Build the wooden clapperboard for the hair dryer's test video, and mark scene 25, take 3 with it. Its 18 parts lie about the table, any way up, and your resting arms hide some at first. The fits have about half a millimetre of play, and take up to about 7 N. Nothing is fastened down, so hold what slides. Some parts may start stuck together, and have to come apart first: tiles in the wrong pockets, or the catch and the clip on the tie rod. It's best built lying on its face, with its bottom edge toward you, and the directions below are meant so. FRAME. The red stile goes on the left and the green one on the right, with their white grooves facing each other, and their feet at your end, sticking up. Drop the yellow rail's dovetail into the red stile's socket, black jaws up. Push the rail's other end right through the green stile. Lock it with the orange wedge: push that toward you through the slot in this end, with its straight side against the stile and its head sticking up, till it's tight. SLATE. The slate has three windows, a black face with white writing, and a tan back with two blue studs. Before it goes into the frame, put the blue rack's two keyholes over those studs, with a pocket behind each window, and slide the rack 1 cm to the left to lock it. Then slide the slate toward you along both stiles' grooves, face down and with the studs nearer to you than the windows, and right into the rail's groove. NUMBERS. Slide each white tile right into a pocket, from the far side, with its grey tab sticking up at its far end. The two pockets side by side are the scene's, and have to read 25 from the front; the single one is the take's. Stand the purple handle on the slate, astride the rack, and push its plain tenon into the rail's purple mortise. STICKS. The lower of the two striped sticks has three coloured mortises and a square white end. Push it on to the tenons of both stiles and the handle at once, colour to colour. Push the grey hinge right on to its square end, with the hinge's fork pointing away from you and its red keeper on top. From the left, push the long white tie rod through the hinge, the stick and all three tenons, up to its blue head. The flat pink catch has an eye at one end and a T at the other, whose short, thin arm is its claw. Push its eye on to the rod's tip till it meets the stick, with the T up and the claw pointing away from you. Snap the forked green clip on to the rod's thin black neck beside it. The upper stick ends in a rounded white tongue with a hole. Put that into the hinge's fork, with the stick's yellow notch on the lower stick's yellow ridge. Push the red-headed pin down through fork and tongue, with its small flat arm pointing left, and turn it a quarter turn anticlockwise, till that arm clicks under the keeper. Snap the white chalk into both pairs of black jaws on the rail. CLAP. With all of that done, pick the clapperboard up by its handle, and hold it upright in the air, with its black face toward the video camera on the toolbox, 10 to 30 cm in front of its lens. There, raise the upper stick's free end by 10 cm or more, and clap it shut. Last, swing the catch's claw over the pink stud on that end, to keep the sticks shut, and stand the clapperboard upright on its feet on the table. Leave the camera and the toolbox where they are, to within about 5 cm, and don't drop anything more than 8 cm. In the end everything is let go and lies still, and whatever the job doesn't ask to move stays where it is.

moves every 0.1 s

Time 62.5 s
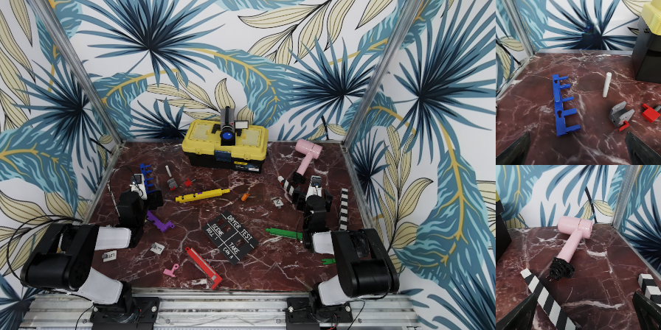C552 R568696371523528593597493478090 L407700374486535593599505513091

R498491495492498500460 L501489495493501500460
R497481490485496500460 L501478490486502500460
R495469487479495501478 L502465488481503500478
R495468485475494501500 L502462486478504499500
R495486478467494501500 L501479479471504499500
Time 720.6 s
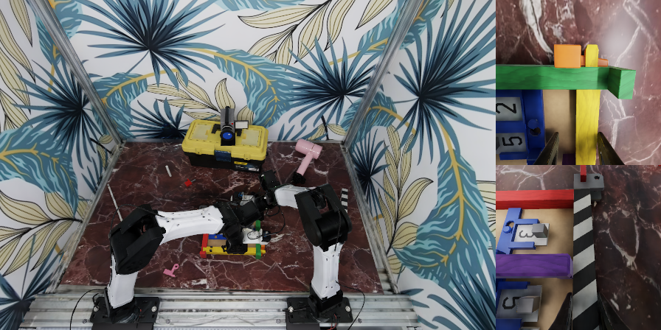C552 R498721357429571501501500600021 L502720321521598496499496400036

L501464493500503496500
L502467493500502496500
L502470491500503496500
L502473488499503496500
L503474488499503496500
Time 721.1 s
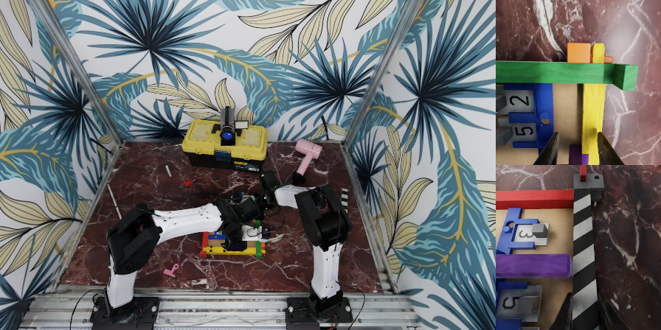C552 R498721357429571501501500600021 L501717323521598498500498400036

L503474488499503496500
L504476489499503496500
L504484491499502497500
L503493492498502498500
L501500493
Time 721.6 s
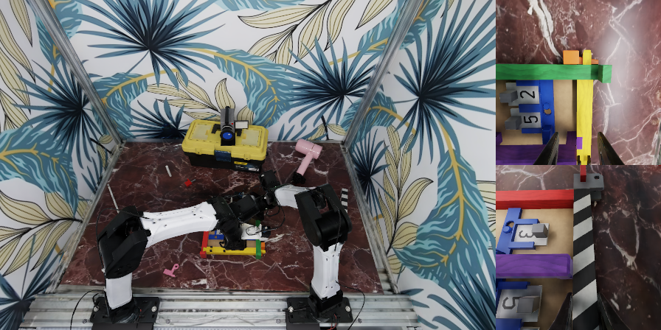C552 R498721357429571501501500600021 L501710321525597497499498400036

L500502496
L500502499
L500502500
L500502500
L500502500
L500502500
L500502500
L500502500
L500502500
L500502500
L500502500
L497480502
L495457503500498501500
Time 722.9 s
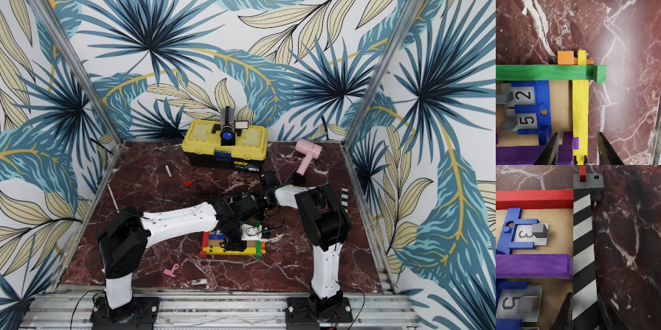C552 R498721357429571501501500600021 L501709320524597496498496400036

L480447511500492501500
L464444519500485501500
L449461520498480504500
L446477522496478505500
L453490517496480506500
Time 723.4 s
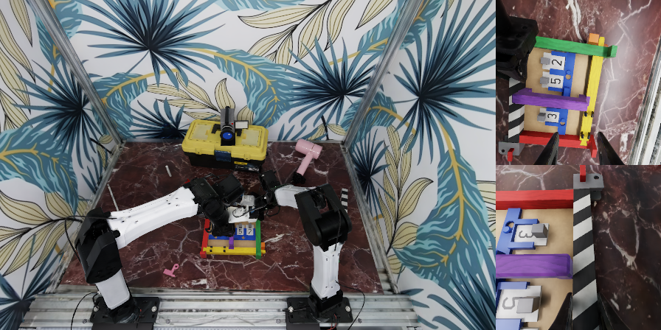C552 R498721357429571501502500600021 L490693328526597500514496401036

L453496513496480506500
L452497512496479506500
L455496512497481505500
L455494513498480505500
L454496511498479505500
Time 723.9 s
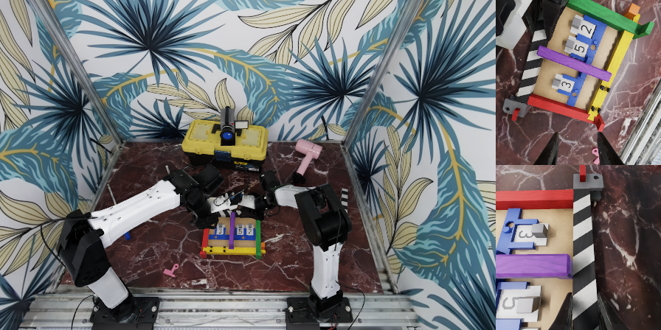C552 R498721357429570501502501600021 L475691333522598502536494407036

L459497508498481505500
L457497508497479505500
L455497509497478504500
L461498507497481504500
L458498506497479504500
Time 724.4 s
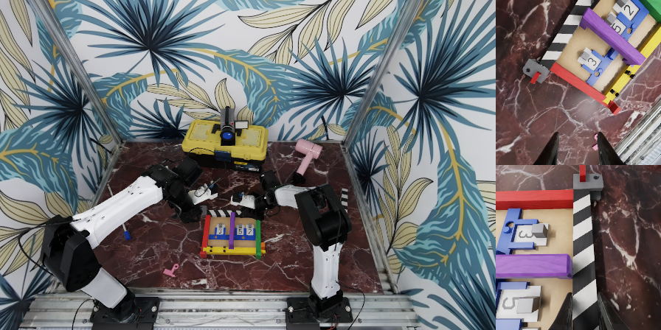C552 R498721357429570501502501600021 L460690338519598504558493419036

L458498506497478505500
L464499503497482504500
L461499506497480505500
L459500506496478504500
L452500508495474505500
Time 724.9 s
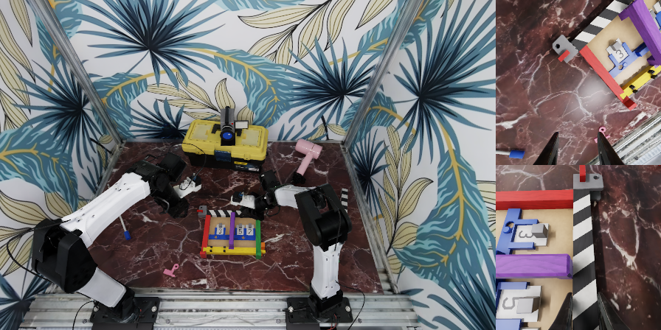C552 R498721357429570501502501600021 L447690342515599506576492435036

L448500508495472505500
L450500508495472505500
L452500509496472504500
L452500511496472504500
L453501513495472504500
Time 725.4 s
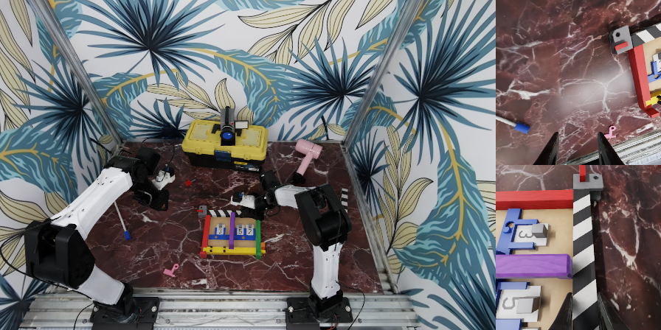C552 R498721357429570501502501600021 L429690347511599506593492465036

L467501509496480504500
L467503511495481504500
L464503512495479504500
L468502511496482503500
L463503512496480503500
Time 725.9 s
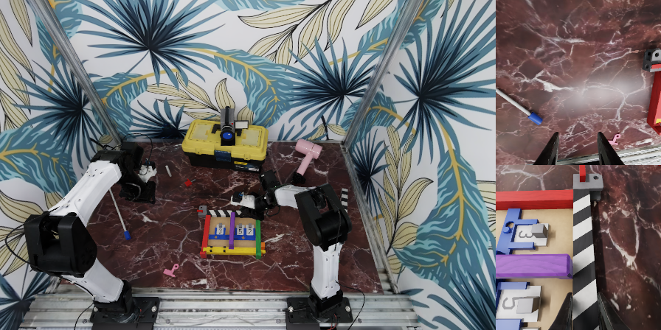C552 R498721357429570501502501600021 L417691352508600505599493488036

L462504512495480503500
L466504512495482503500
L462505511495480503500
L461505510495480503500
L463504510496481503500
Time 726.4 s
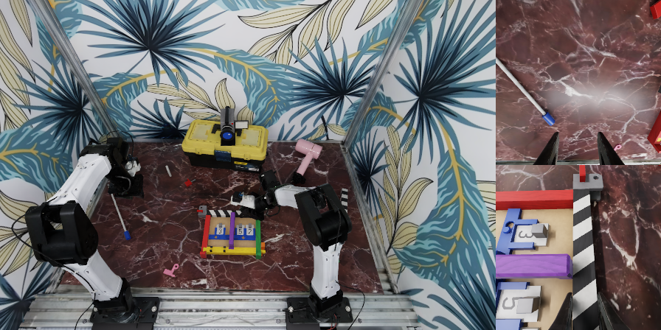C552 R498721357429570501502501600021 L404692358506600505599494510036

L460506510495481502500
L458507509494480502500
L459507509494481502500
L456509507494480502500
L456510504494481502500
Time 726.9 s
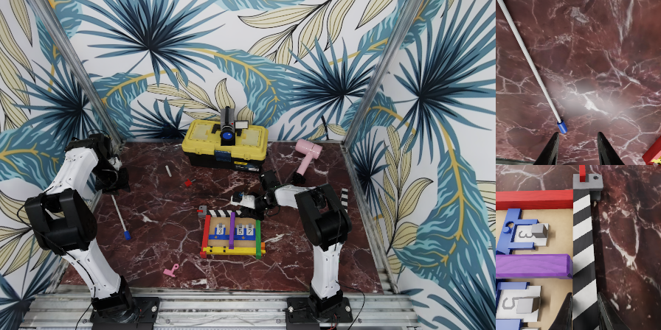C552 R498721357429570501502501600021 L390694364504600504595495532036

L456510504494481502500
L456517503494481502500
L458523502494482502500
L461527500494483502500
L471533500495488502500
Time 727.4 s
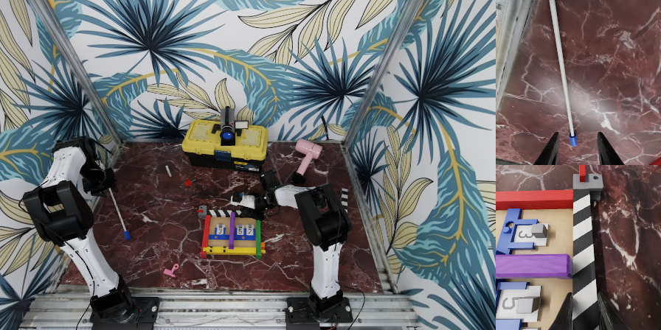C552 R498721357429570501502501600021 L375701366504600500586496550036

L481534501497492502500
L489534500498495502500
L492534498497496502500
L492531497496496502500
L491524498497496502500
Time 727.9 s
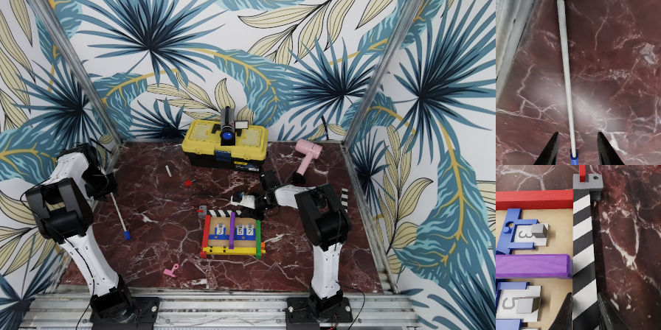C552 R498721357429570501502501600022 L373710367504600500585497553036

L492521496497496502500
L493519495496497502500
L494520494496497501500
L494520494496497501500
L494521492495497501500
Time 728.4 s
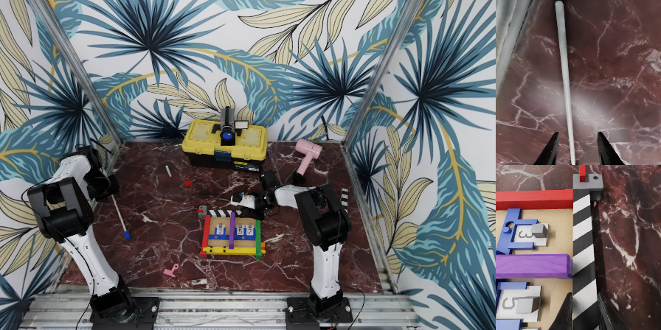C552 R498721357429570501502501600022 L373714368503600502585497553036

L494521492495497501500
L494518493495497501500
L495515492495497501500
L494512492495497501500
L495511491495497501500
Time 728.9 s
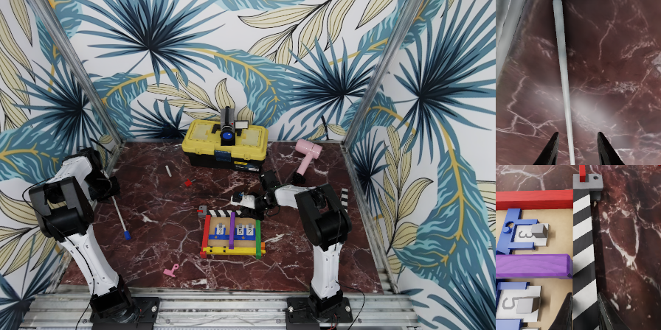C552 R498721357429570501502501600022 L373716368503600502585497553036

L495511491495497501500
L495511491495497501500
L495510492496497501500
L496507494497498500500
L497502497
